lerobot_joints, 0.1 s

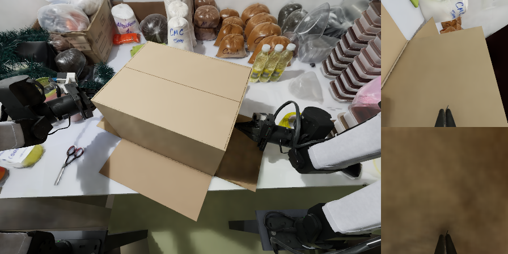R joints -1 102 16 70 -69 102, 293 -190 116, 42 90 -9, -44 11 -89, 0. L joints 8 97 44 32 54 -60, 421 223 165, 62 -75 -22, -3 -30 95, 0. Camera 45 -21 542, 51 -4 -86, -8 -100 -1
{"right_j1.pos": -1.0, "right_j2.pos": 101.5, "right_j3.pos": 16.0, "right_j4.pos": 69.6, "right_j5.pos": -68.6, "right_j6.pos": 102.3, "right_grip.pos": 0, "left_j1.pos": 8.4, "left_j2.pos": 97.4, "left_j3.pos": 43.8, "left_j4.pos": 32.1, "left_j5.pos": 53.7, "left_j6.pos": -60.1, "left_grip.pos": 0}

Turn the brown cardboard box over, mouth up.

{"right_j1.pos": -1.0, "right_j2.pos": 101.5, "right_j3.pos": 16.0, "right_j4.pos": 69.6, "right_j5.pos": -68.6, "right_j6.pos": 102.2, "right_grip.pos": 0, "left_j1.pos": 6.1, "left_j2.pos": 109.8, "left_j3.pos": 49.7, "left_j4.pos": 40.7, "left_j5.pos": 60.6, "left_j6.pos": -77.6, "left_grip.pos": 0}
